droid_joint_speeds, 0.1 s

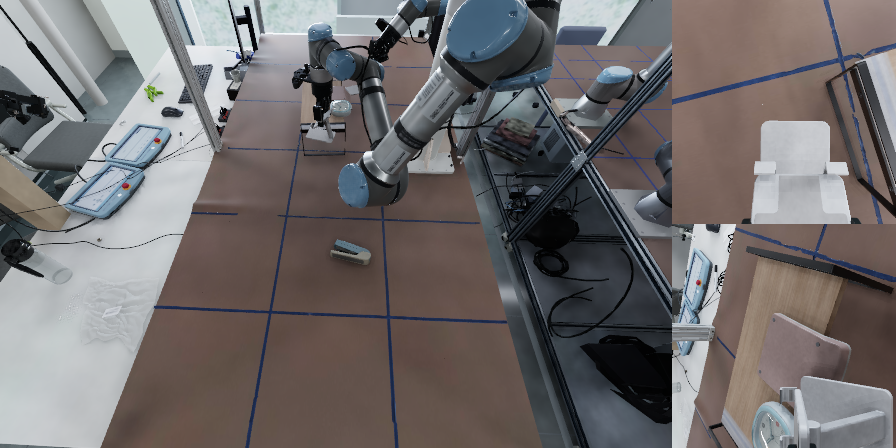R joints -8 -114 149 -59 43 148, 275 -262 291, 64 31 -71, -63 -32 -71, 8. L joints -43 -137 -111 -60 -118 -43, 457 133 281, 0 1 -100, -26 -97 0, 65. Camera 371 1116 1007, 2 -56 -83, -100 -4 0

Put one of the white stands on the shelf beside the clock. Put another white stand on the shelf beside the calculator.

[0.00, 0.00, 0.00, 0.00, 0.00, 0.00, 1.00, 0.06, -0.34, 0.34, -0.03, 0.04, -0.36, 0.72]
